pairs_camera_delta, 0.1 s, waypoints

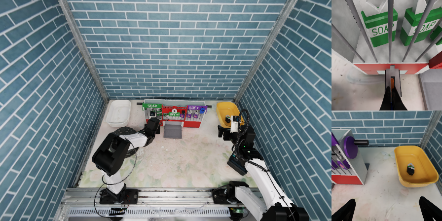R 368 99 826, -1 -42 91, 100 0 1, 93. L -85 100 971, 3 -25 97, 100 5 -2, 3. Camera 893, 1 -64 -77

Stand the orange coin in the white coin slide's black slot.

R: position x=+0 y=+0 z=+0 rotation rx=-0.2 ry=+0.1 rz=-0.1 grip=+1 | L: position x=+2 y=+0 z=+3 rotation rx=+1.0 ry=+0.7 rz=+0.1 grip=-3
